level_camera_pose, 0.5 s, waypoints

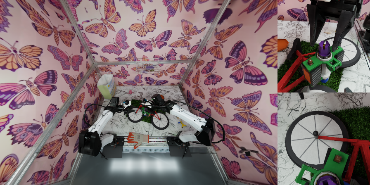R 58 669 355, -63 74 25, 36 -1 93, 43. L -58 648 344, 97 24 7, 7 0 -100, 39. Camera 883, -1 77 64, 100 2 0
R514667339437574525536499593043 L485662336597524507507500400039

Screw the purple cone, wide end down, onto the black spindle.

R516667340447571547567500575044
